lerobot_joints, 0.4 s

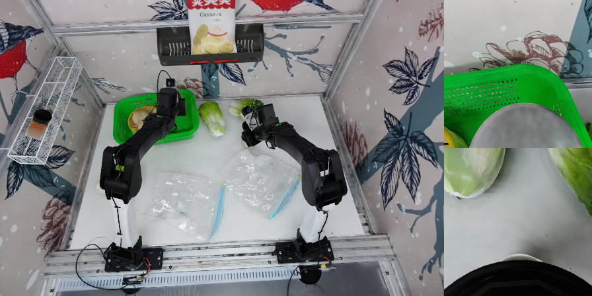R joints 16 107 78 -24 -9 -13, 458 -146 102, 52 32 -79, 53 -85 1, 62. L joints -17 121 97 -5 -12 -6, 598 160 172, 87 -5 -48, -6 -100 -2, 48. Camera -141 -18 969, 53 -1 -85, -4 -100 -2
{"right_j1.pos": 15.6, "right_j2.pos": 106.8, "right_j3.pos": 77.6, "right_j4.pos": -23.8, "right_j5.pos": -9.3, "right_j6.pos": -13.2, "right_grip.pos": 67, "left_j1.pos": -17.3, "left_j2.pos": 121.1, "left_j3.pos": 97.0, "left_j4.pos": -5.0, "left_j5.pos": -11.9, "left_j6.pos": -6.4, "left_grip.pos": 52}

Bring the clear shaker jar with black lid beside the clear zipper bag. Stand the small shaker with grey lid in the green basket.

{"right_j1.pos": 15.6, "right_j2.pos": 106.8, "right_j3.pos": 77.6, "right_j4.pos": -23.8, "right_j5.pos": -9.3, "right_j6.pos": -13.2, "right_grip.pos": 23, "left_j1.pos": -16.3, "left_j2.pos": 130.2, "left_j3.pos": 99.2, "left_j4.pos": 2.1, "left_j5.pos": -12.3, "left_j6.pos": -7.6, "left_grip.pos": 3}
